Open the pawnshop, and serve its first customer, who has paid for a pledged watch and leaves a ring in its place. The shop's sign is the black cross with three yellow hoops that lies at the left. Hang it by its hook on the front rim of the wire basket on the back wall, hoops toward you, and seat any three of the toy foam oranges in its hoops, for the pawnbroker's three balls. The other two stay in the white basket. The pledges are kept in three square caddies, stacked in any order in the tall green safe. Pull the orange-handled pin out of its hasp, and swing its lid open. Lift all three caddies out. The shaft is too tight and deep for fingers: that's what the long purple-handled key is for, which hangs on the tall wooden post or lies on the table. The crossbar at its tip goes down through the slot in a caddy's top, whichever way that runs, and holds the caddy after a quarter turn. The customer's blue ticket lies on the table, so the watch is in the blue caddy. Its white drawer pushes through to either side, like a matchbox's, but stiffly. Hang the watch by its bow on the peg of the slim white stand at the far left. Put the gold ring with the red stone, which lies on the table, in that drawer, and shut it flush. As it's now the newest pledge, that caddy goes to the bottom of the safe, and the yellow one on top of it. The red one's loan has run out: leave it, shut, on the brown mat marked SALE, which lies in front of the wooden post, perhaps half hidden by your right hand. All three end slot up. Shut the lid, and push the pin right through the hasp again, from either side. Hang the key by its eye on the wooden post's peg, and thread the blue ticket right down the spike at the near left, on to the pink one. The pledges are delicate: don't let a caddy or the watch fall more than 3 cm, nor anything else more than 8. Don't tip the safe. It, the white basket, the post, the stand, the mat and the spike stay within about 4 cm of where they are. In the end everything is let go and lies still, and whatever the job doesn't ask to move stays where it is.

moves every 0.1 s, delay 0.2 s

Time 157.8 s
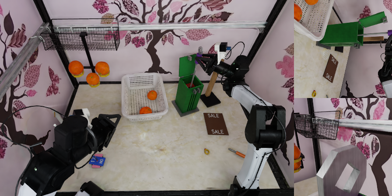C549 R559620425419483556556502583024 L472623335547542578539411524059

R502499504501529500490
R503499504501530500490
R504499504500530500490
R506498503500530500490
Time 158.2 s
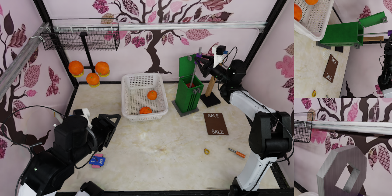C549 R558620425436483575576502565024 L472623335547542578539411524059

R507498502500531500490
R508498501501531500490
R509498500501531500490
R509498499501531500490
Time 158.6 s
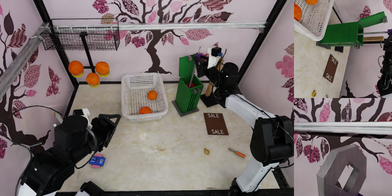C549 R558620425459484590591502542024 L472623335547542578539411524059

R510498498501531500490
R511498497501531500490
R511498497501531500490
R511498497501531500490
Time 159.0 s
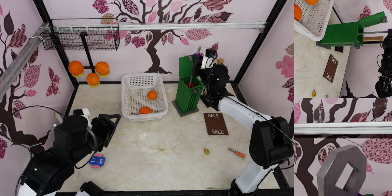C549 R558620425484484598599501516024 L472623335547542578539411524059

R510498499501531500490
R509498500501531500490
R509498500501531500490
R507498500501528500490
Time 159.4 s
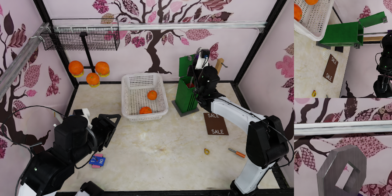C549 R559620425511485598599501489024 L472623335547542578539411524059

R504498500501524500490
R503498499501517500490
R502498498502510500490
R502498497502506501490
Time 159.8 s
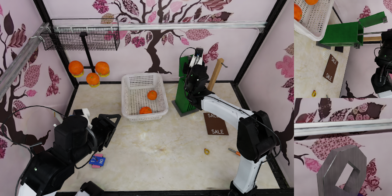C549 R559620426533485593594499466024 L472623335547542578539411524059

R499498498502503500490
R497498499
R496498500
R496497500
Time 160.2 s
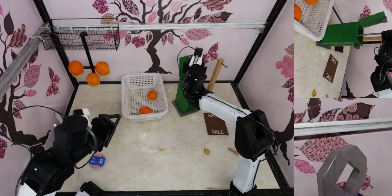C549 R561620425538485591592499462024 L472623335547542578539411524059

R497498500
R497498500
R498498500
R498498500
